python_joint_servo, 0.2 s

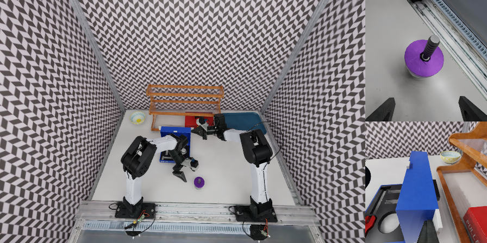R joints 19 125 77 17 -61 -28, 438 4 121, 10 96 -25, 99 -10 -1, 0. L joints -36 112 69 -59 46 89, 173 29 69, -54 -51 -66, -80 56 22, 82. Camera -139 46 908, 64 3 -77, 3 -100 -1
right.servo_j([0.330, 2.189, 1.352, 0.297, -1.069, -0.493])
right.gripper.move(0.000)
left.servo_j([-0.628, 1.949, 1.210, -1.024, 0.810, 1.546])
left.gripper.move(0.082)

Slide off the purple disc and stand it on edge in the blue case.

left.servo_j([-0.610, 1.892, 1.084, -0.857, 1.048, 1.690])
left.gripper.move(0.086)
